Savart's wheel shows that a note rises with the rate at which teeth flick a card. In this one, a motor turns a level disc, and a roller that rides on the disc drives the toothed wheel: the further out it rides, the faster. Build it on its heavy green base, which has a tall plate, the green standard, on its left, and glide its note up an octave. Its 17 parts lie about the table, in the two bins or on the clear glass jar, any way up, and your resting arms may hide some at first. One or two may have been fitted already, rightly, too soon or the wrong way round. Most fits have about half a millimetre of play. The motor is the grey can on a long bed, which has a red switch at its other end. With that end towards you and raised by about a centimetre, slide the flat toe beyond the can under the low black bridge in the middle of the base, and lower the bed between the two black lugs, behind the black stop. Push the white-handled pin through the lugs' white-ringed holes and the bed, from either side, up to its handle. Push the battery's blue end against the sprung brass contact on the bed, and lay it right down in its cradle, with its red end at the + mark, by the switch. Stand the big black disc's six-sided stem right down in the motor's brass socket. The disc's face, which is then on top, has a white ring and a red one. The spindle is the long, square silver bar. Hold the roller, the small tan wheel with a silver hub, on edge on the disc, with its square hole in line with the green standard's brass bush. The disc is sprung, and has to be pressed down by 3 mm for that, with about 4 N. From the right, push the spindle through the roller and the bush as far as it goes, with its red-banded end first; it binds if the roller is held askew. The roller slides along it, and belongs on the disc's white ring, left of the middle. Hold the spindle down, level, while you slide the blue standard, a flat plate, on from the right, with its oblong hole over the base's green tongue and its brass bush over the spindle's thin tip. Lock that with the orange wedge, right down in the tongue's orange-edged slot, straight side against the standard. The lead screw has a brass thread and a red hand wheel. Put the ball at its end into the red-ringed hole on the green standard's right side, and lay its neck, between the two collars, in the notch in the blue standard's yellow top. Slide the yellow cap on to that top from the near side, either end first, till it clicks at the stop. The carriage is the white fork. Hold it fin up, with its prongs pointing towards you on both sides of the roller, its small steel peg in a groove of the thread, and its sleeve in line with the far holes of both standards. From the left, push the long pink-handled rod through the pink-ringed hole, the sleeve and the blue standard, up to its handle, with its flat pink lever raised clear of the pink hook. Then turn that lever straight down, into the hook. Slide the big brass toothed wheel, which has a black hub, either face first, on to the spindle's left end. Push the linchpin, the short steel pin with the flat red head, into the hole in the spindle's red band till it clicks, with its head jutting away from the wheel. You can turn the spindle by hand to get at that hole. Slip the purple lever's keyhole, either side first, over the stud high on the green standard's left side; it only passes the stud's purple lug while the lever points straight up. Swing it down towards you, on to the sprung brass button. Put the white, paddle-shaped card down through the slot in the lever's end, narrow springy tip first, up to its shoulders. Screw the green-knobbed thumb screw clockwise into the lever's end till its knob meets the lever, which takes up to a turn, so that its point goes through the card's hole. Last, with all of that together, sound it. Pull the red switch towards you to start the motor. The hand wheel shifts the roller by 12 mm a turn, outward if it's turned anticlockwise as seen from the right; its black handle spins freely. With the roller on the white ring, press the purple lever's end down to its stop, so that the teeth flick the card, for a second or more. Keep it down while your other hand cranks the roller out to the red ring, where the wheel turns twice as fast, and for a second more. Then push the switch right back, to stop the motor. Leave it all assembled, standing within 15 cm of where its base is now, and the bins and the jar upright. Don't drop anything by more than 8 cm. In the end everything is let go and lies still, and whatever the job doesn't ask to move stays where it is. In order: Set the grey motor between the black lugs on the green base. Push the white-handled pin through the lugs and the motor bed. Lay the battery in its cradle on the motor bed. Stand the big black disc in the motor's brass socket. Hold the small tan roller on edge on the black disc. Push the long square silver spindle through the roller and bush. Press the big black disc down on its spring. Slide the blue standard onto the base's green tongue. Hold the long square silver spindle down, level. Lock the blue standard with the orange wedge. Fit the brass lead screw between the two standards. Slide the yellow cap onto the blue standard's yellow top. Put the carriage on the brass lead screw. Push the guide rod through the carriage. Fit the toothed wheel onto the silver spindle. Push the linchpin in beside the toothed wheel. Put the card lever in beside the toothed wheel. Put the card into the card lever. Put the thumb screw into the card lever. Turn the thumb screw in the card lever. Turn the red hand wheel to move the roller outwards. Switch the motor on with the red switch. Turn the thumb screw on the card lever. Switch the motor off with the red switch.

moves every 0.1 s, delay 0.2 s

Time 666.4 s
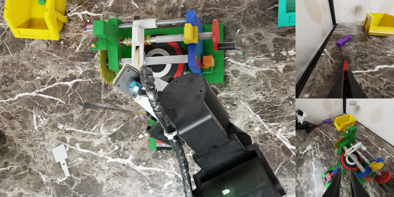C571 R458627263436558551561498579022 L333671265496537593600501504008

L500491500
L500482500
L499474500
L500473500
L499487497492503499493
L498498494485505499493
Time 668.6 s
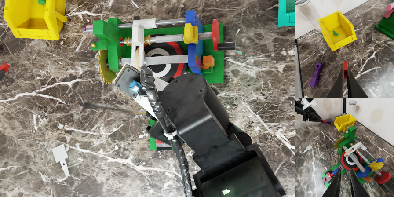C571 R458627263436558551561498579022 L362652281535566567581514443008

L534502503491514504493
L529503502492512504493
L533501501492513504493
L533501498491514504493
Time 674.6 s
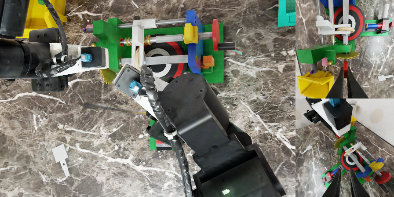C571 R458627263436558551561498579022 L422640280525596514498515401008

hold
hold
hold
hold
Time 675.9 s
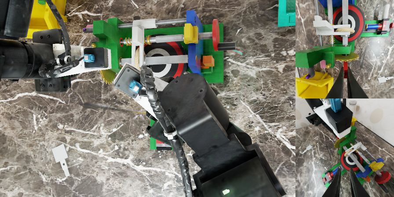C571 R458627263436558551561498579022 L422641280526596513498514401008

L499504501
L499503500
L498502500
L498501500
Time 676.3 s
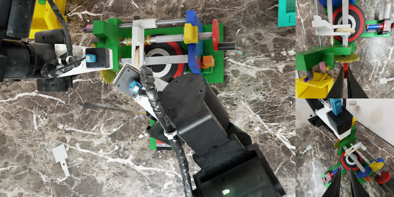C571 R458627263436558551561498579022 L423642280527595514498515401008

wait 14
L499503501500500500493
L498506502
L498508502500500499493
L499511501
L498511501499501498493
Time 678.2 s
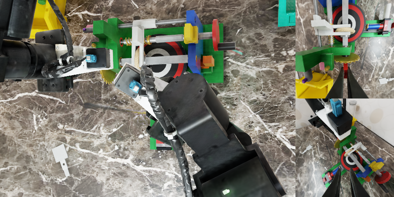C571 R458627263436558551561498579022 L423643280527595514498515401008

L498511501499501497493
L498512501499501496493
L498512502499501496493
L499511501
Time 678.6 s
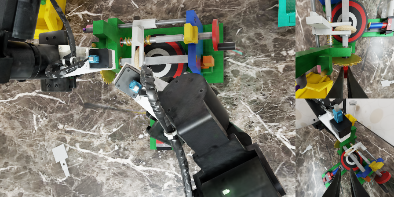C571 R458627263436558551561498579022 L423646280528595514498515401008

L499511500
L499511500
L498511500
L498511501
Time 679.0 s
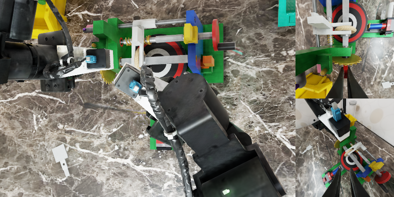C571 R458627263436558551561498579022 L422646280530594514499515401008

L499511500
L499510500
L499510500
L499510500
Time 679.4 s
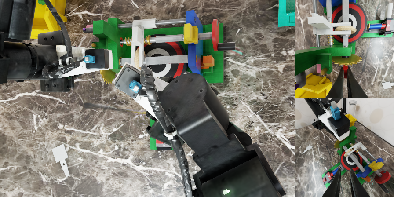C571 R458627263436558551561498579022 L422646280531594514498515401008

L499510500
L499510500
L499510500
L499510500
L499510500
L499510500
L499510500
L499510500
L499510500
L499512501499500503493
L499514501499499504493
L499515502499499505493
L499517503498499507493
L498517503498499506493
L497517503498498506493
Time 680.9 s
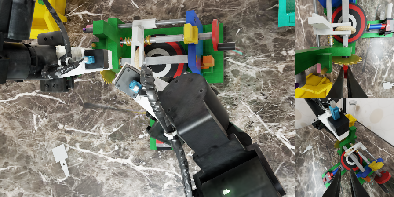C571 R458627263436558551561498579022 L422646280531594514498515401008

L497517503498498506493
L497517503498498506493
L497517503498498506493
L497517503498498506493
L497517503498498506493
L497517503498498506493
L497517503498498506493
L497517503498498506493
L498517503498498506493
L497517503498498506493
L497517503498498506493
L497517503498498506493
L497517503498498506493
L497517503498498506493
L497517503498498506493
L497517503498498506493
L499508501499499503493
L500500500500500500493
L500500500500500500522
L500501500500500500522
L501501499500500501517
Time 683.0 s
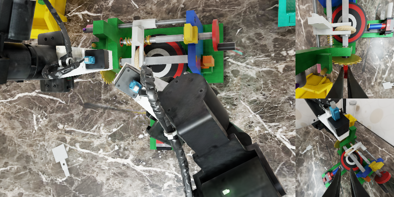C571 R458627263436558551561498579022 L422646280531594514498516401011

L502498501
L502496502
L503496502
L502496502
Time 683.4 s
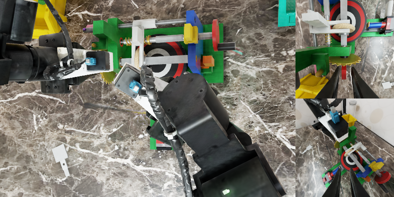C571 R458627263436558551561498579022 L422647280530594513498515401028

L502496502
L501496502
L501496503
L501497502
L501498501
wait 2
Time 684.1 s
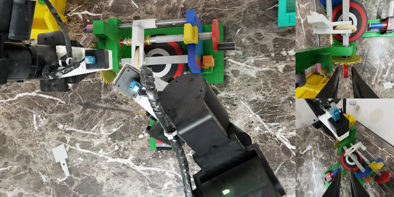C571 R458627263436558551561498579022 L422646281530594515498516401028

L497491498
L494482496
L489474495
L485472493
L472481496496499495500
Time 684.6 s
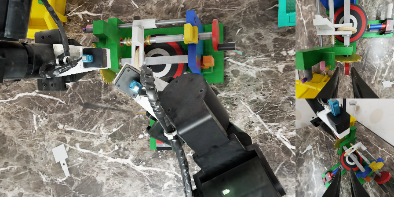C571 R458627263436558551561498579022 L422642281530594516498517402028

L461490501494497491500
L469495499494498491500
L472501502495496493500
L476508504495495494500
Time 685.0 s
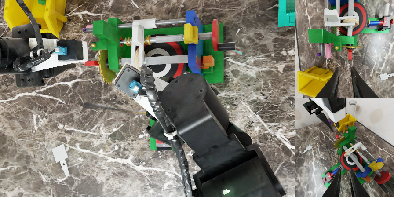C571 R458627263436558551561498579022 L410638284533593515505514401028

L478512505494494495500
L470516508494490496513
L465519510494488497513
L469517508494489498508
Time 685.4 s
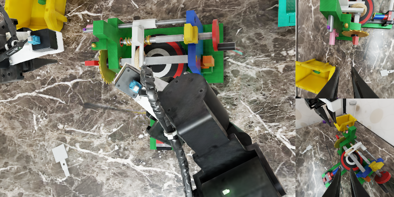C571 R458627263436558551561498579022 L403639286534593514510512401031

L468518508494487498500
L466519508495486499500
L468516508496486500500
L463517507496485501500
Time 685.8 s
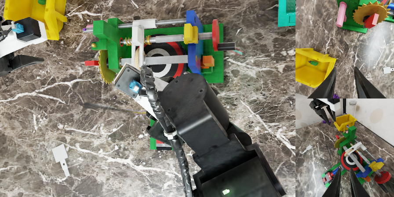C571 R458627263436558551561498579022 L392644289532594514522507403042

L461520506495485502500
L463520505495486502500
L460520504495485502500
L458518504496484503500
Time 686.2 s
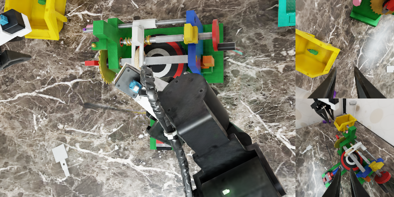C571 R458627263436558551561498579022 L381647291529595516536504407042

L461516503496485503500
L459516502496485503500
L457517501496485503500
L461516500497486502500
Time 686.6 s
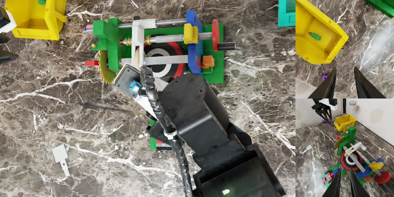C571 R458627263436558551561498579022 L368651292524596516549503413042

L458516498497485502500
L457515496497485502500
L461515496497486502500
L459516494496485502500
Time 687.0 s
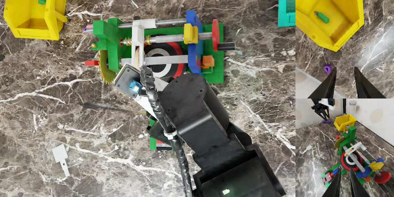C571 R458627263436558551561498579022 L354654292518597518562503422042

L458515493497485502500
L461513493497486502500
L464512492497488502500
L470511493498490501500
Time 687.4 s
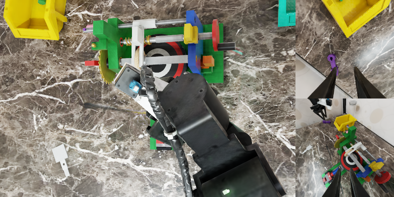C571 R458627263436558551561498579022 L343657290514597517571502430042

L475510494498492500500
L479509494498493500500
L482509495498494500500
L486509495498495500500
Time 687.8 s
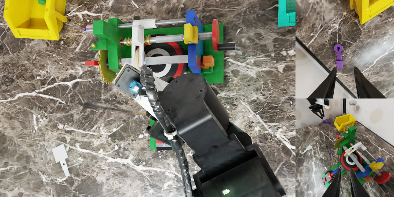C571 R458627263436558551561498579022 L333659289511598518578503437042

L488508496498496499500
L489510497498497499500
L489512497498498499500
L491514496
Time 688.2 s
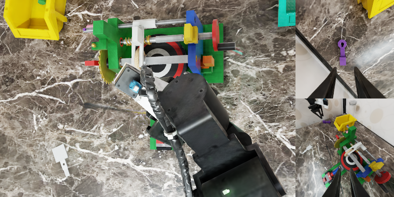C571 R458627263436558551561498579022 L329659288510598518580503440042

L492512497
L494510498
L496508499
L497507498
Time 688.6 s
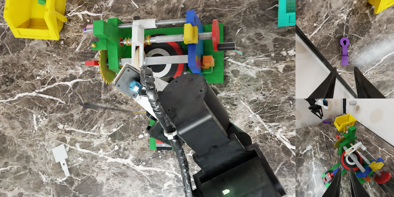C571 R458627263436558551561498579022 L327661288510598517581502441042

L497507498
L497507498
L497506498
L498505498
L500503499
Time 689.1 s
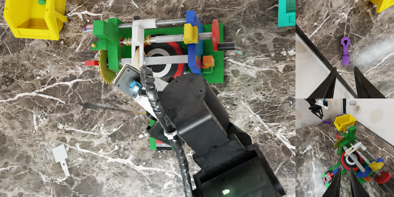C571 R458627263436558551561498579022 L326662287510598517581502441042

hold
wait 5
L503506501500499500500
L504513502
L504517503
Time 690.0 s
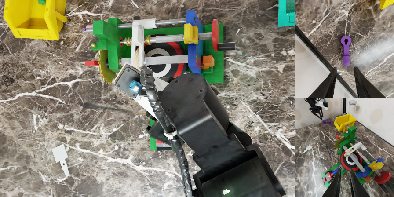C571 R458627263436558551561498579022 L326663287510598516581501441042

L503517503
L503515505
L503512503
L504511503
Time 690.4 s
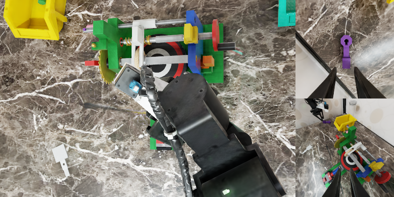C571 R458627263436558551561498579022 L326667288510598517581502442042

L504511502
L504512502
L504514501
L504513501
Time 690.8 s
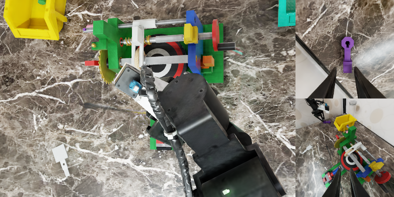C571 R458627263436558551561498579022 L326669288510598517581502441042

L504509500
L504506500
L504504500
L504504500
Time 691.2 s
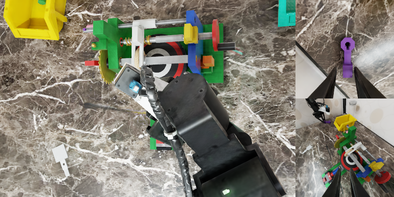C571 R458627263436558551561498579022 L326671289510598517581502442042

L504504499
L503504499
L502503499
hold
